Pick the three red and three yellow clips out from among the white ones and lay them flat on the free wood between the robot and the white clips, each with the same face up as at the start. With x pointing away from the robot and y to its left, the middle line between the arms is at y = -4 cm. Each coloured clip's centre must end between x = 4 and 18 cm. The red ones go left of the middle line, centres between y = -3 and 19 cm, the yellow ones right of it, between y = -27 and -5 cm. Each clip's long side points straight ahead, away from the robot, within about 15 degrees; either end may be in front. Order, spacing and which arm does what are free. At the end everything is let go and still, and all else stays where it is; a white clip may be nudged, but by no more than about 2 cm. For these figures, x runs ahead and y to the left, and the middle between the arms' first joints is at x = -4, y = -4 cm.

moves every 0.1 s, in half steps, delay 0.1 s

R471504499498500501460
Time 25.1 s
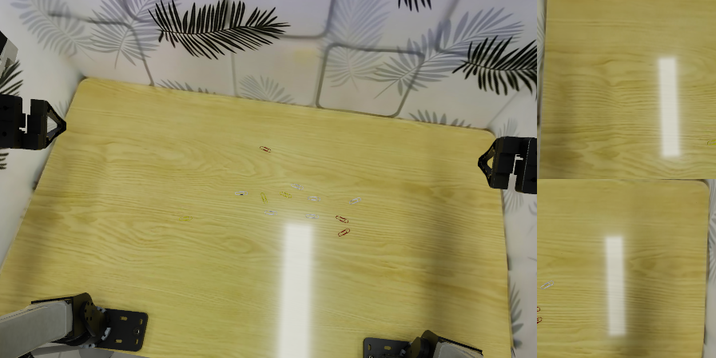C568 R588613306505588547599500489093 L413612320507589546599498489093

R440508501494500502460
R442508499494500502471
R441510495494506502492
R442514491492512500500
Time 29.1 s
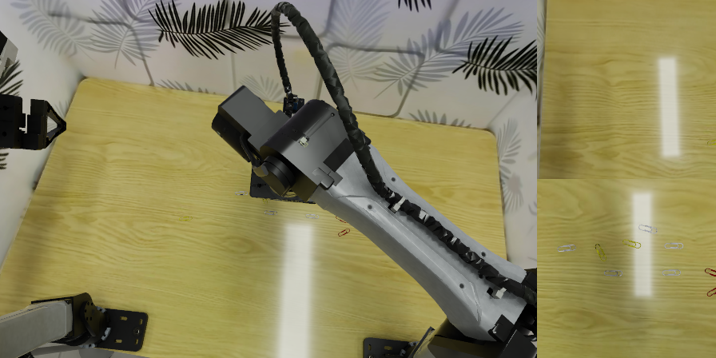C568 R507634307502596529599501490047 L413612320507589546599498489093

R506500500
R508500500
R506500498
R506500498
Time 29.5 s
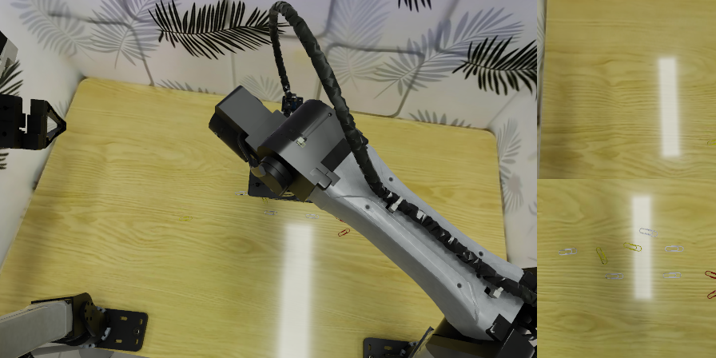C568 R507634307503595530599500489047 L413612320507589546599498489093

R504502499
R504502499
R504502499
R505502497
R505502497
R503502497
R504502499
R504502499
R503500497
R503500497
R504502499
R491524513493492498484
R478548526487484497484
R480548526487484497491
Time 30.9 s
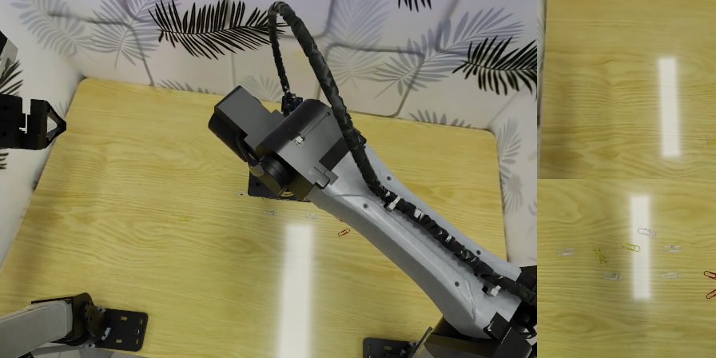C568 R507636308505596528600498491031 L413612320507589546599498489093

R472558528485480500500
R470558529486478504500
R471548524487478506500
R472562526485476506500
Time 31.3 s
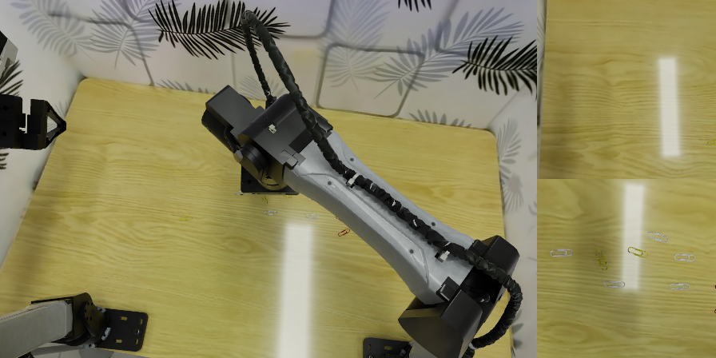C568 R503647312506597522600494499031 L413612320507589546599498489093

R471568524485474506500
R477556521487478507500
R479570516485476504500
R484576510483476505500
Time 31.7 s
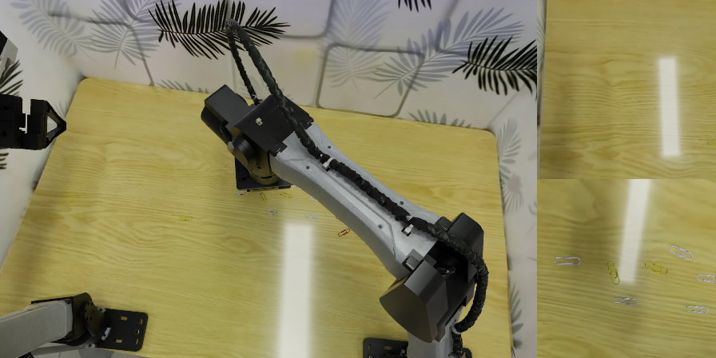C568 R500655316503598517599495509031 L413612320507588546599498489093

R487574506482478503500
R490574503482480503500
R492562500485480504500
R495554497485482504500
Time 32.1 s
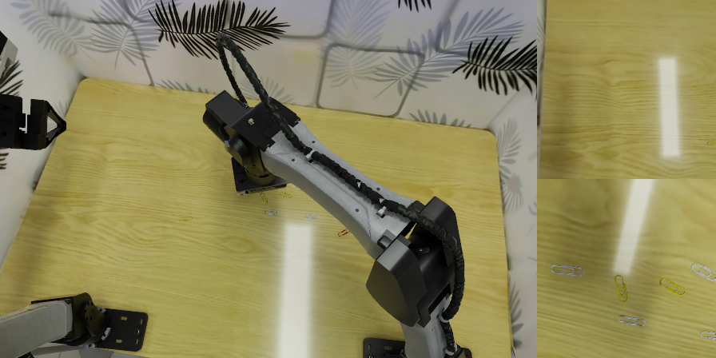C568 R498665317503599511598495518031 L413612320507588546599498489093

R497548497486484504500
R499542496486486504500
R500534494488490503500
R502532493488490501500
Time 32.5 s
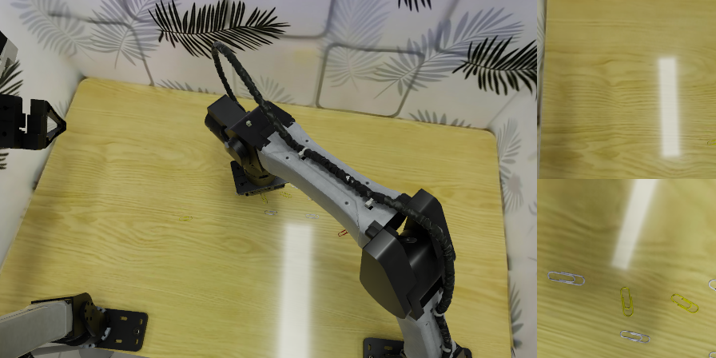C568 R498669318502600509597496524031 L413612320507588546599498489093

R504532493486488502500
R504534493484486502500
R504534493484486502500
R502528493486486502500
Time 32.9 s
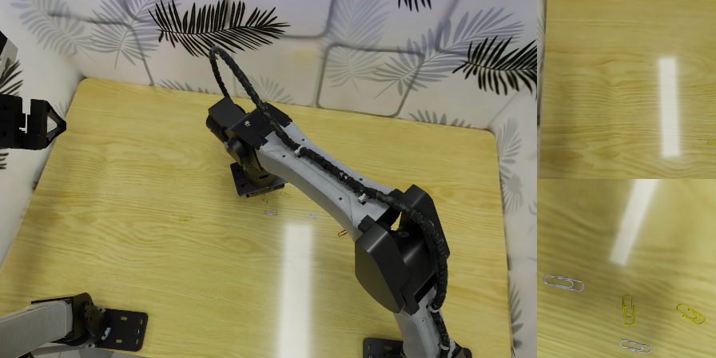C568 R498673318502600505596496528031 L413612320507588546599498489093

R500518494488490503500
R498510494491492504500
R498504494493496506500
R499502496493496506500
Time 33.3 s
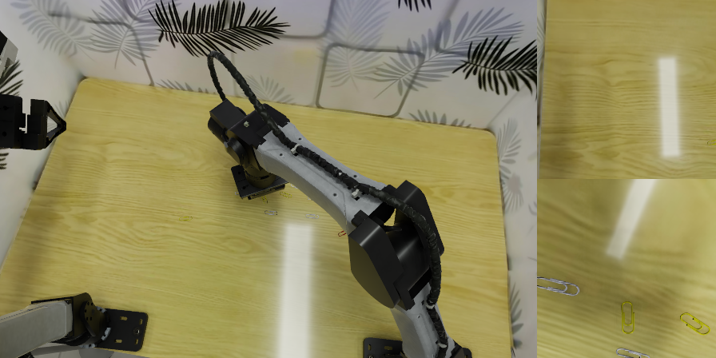C568 R498675318503600503595496531031 L413612320507588546599498489093

R499502496493498506500
R499502496493498506500
R501502498493498504500
R501502498495498503500
R501502498495498503500
R501504496493498504500
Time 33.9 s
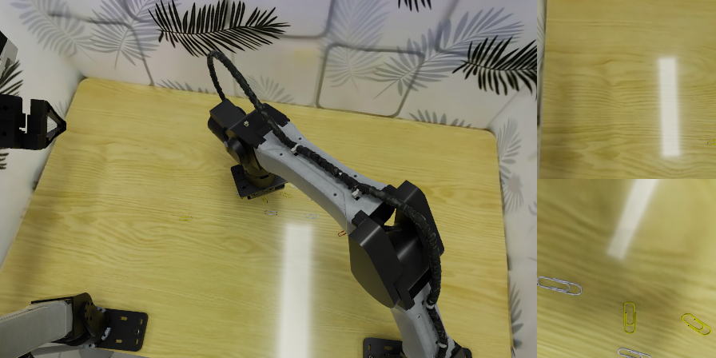C568 R498675318502600503595497532031 L413612320507588546599498489093

R501504496493498504500
R501504496493498504500
R503504495493498504500
R503504495493498504500
R503504495495498503500
R501504496
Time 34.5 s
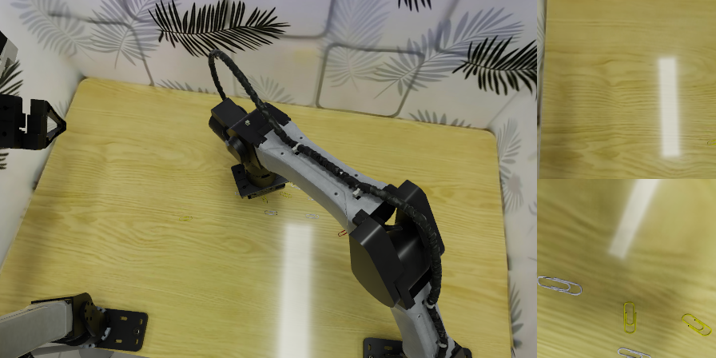C568 R498675318502600502595498532031 L413612320507588546599498489093

R501504496
R501504496
R501504496
R501504496
R501504496
R503504495
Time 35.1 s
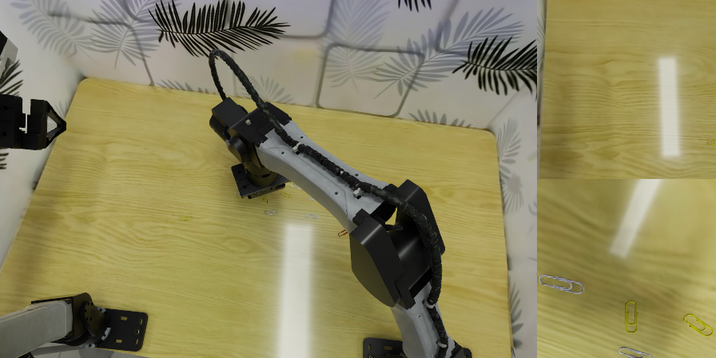C568 R497675318501600501595499532031 L413612320507588546599498489093

R503504495
R503504495
R503504497
R507518494
R513532493
R513542493
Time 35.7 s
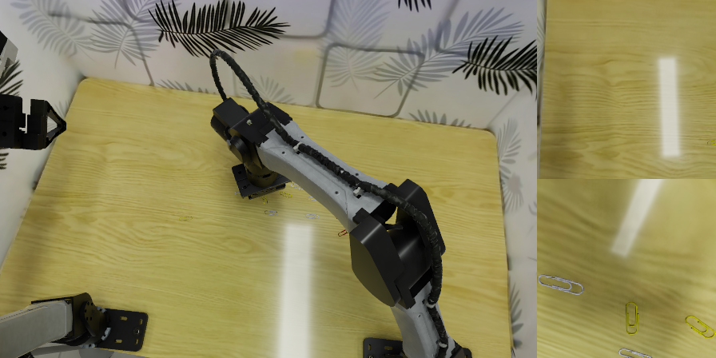C568 R498678317501600500595499533031 L413612320507588546599498489093

R506538498
R497518505505502503500
R494516508505502505500
R495516505
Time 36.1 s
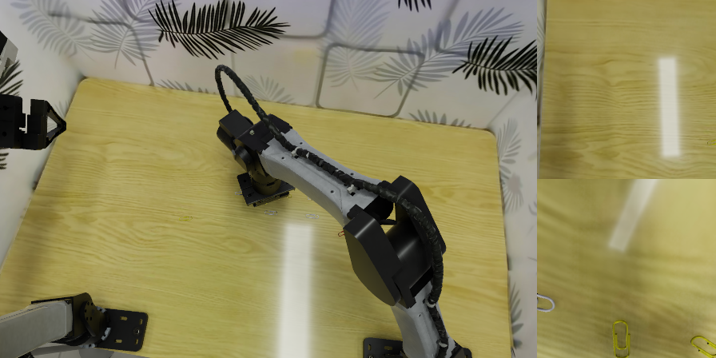C568 R499683316501600499595499532031 L413612320507588546599498489093

R499522502
R500522500
R499520502
R501522502
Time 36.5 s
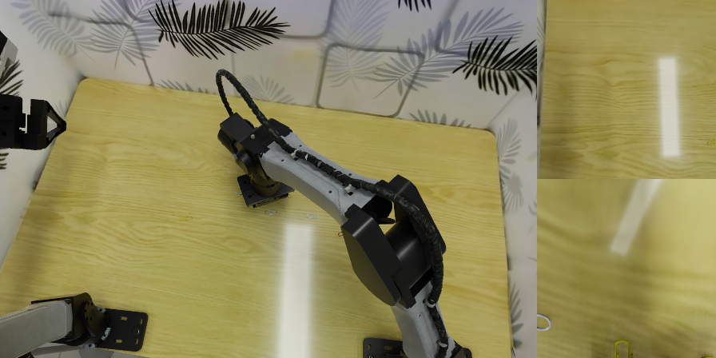C568 R499685316501600500595499532031 L413612320507588546599498489093

R500526500
R501528498
R502528499
R502528499
R502526499
R501526498
R502526499
R502526499
R502526499
R502526499
R501526498499502498495
R502526499499502498495
R501526498499502498492
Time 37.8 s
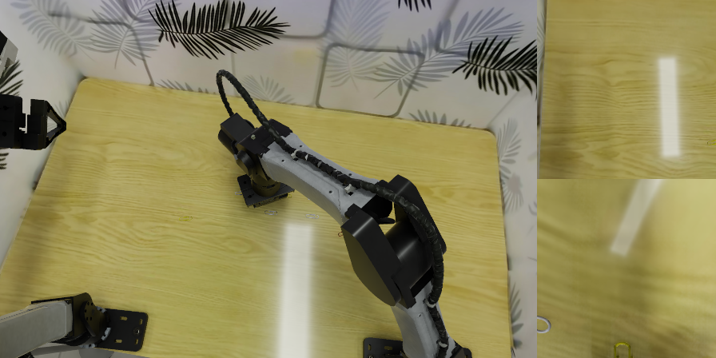C568 R499685316500600500595499532027 L413612320507588546599498489093

R501526498498502499492
R503526497498502499492
R503526495498502499492
R503526495497502497492
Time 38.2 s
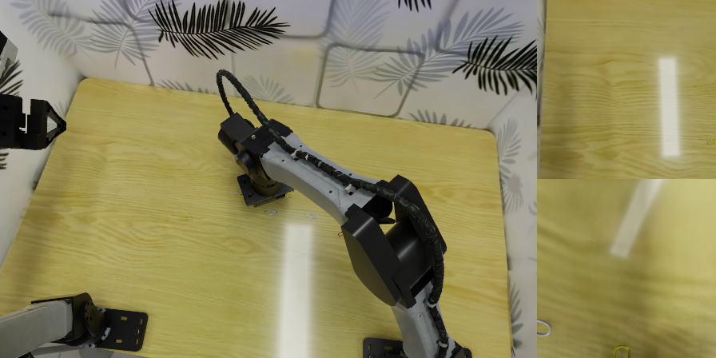C568 R499685317500600501595499532016 L413612320507588546599498489093

R502526493497500497493
R504526493497500497495
R504526493497500497495
R504526493497500497495
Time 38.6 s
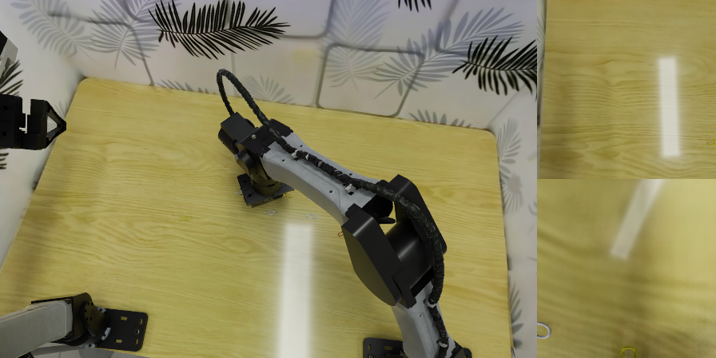C568 R499685317500600502595499532008 L413612320507588546599498489093

R504526493497500497495
R504526491495500497495
R503484489495508497506
R505444486495516497500
R508414459498524499500
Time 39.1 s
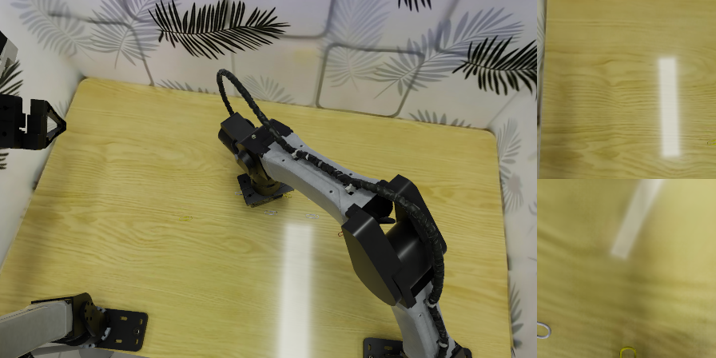C568 R500684316501600500595499531008 L413612320507588546599498489093

R511392431500528500500
R521410406500526500500
R519434392500524500500
R519466393500522500500
